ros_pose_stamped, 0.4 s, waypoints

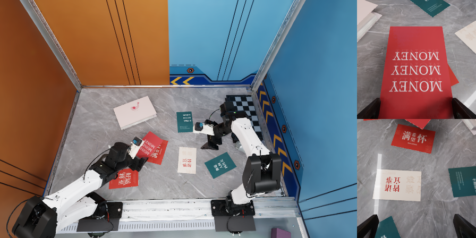R 290 -175 149, 3 61 -79, 100 -4 2, 93. L 244 135 84, 58 -46 -68, -63 -78 -1, 90. Camera -124 -32 991, 53 -3 -85, -2 -100 2
right_pose: {position: {x: 0.2902, y: -0.1747, z: 0.1490}, orientation: {x: -0.680, y: -0.659, z: -0.237, w: 0.218}}
right_gripper: {position: 0.0928}
left_pose: {position: {x: 0.2445, y: 0.1354, z: 0.0840}, orientation: {x: 0.863, y: -0.306, z: 0.380, w: 0.130}}
left_gripper: {position: 0.0904}

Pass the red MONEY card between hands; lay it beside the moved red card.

right_pose: {position: {x: 0.2733, y: -0.1713, z: 0.1523}, orientation: {x: -0.664, y: -0.666, z: -0.239, w: 0.241}}
right_gripper: {position: 0.0940}
left_pose: {position: {x: 0.2300, y: 0.1686, z: 0.0746}, orientation: {x: 0.906, y: -0.097, z: 0.407, w: 0.060}}
left_gripper: {position: 0.0841}
